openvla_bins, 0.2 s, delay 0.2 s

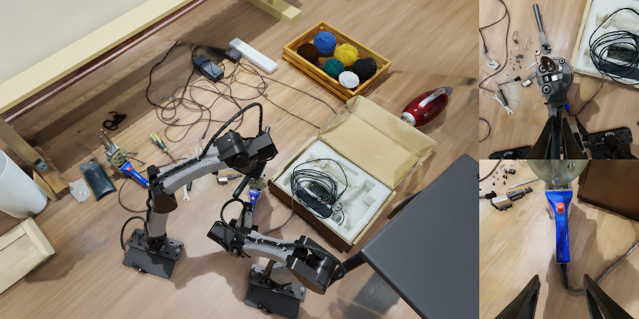R 22 235 1247, 18 -22 96, 96 24 -13, 54. L 42 29 1124, 20 17 97, 87 42 -25, 13. Camera 1260, -1 -51 -86

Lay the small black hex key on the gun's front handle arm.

128 128 128 128 128 128 150 128 128 127 129 128 128 37
